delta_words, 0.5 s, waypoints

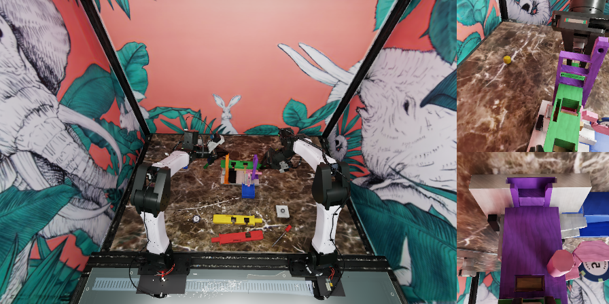R 179 759 547, -63 77 4, -6 0 -100, 16. L -5 691 572, 93 30 23, 24 0 -97, 0. Camera 874, 1 77 64, 100 -1 0

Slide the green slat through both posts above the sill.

R left 9 away 1 tipaway 1 ccw 1 tipleft 2 close 2 L left 5 down 30 near 4 tipnear 6 ccw 2 tipleft 3
